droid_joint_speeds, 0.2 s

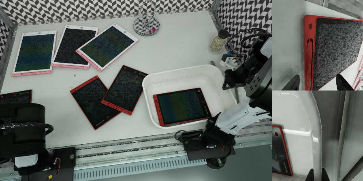R joints -39 89 57 -64 -7 -43, 191 -427 61, -1 17 -98, 7 -98 -18, 8. L joints 97 62 20 -41 39 -6, 90 461 35, 62 16 -77, 76 13 64, 49. Camera -109 -5 704, 46 -6 -89, -13 -99 0

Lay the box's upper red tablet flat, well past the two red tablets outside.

[0.00, 0.00, 0.00, 0.00, 0.00, 0.00, 1.00, 0.37, -0.08, 0.34, -0.71, -0.06, 0.47, 0.46]
